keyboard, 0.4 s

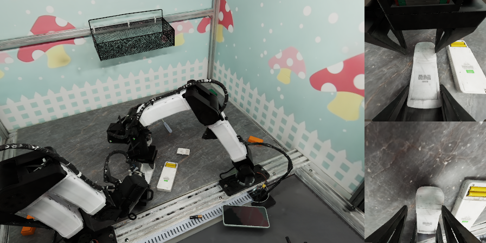R -159 724 622, 3 100 6, 99 -2 -13, 64. L -164 745 537, 14 56 82, 99 1 -17, 52. Camera 759, -1 63 78, 100 1 0

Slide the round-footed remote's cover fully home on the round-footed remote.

R> a1 r3 w1 L> a2 f1 q1 x40
